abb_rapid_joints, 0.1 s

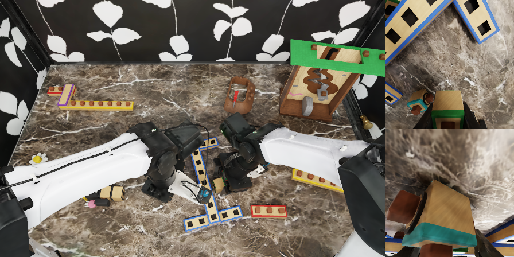R joints 34 105 60 -38 -22 108, 245 -68 23, -11 38 -92, -96 -29 -1, 57. L joints -47 99 71 -60 -1 67, 213 76 81, 3 0 -100, -91 41 -2, 31. Camera 1 5 712, 53 1 -85, 0 -100 -1
T_ROB_R: MoveAbsJ [33.5,105.1,60.2,-37.7,-21.7,107.5], vmax, fine, tool0;
T_ROB_R: g_MoveTo 56.9;
T_ROB_L: MoveAbsJ [-47.3,99.4,71.1,-60.2,-1.4,66.6], vmax, fine, tool0;
T_ROB_L: g_MoveTo 30.9;

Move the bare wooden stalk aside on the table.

T_ROB_R: MoveAbsJ [33.6,105.0,59.8,-37.6,-21.5,107.8], vmax, fine, tool0;
T_ROB_R: g_MoveTo 57.0;
T_ROB_L: g_MoveTo 0.0;
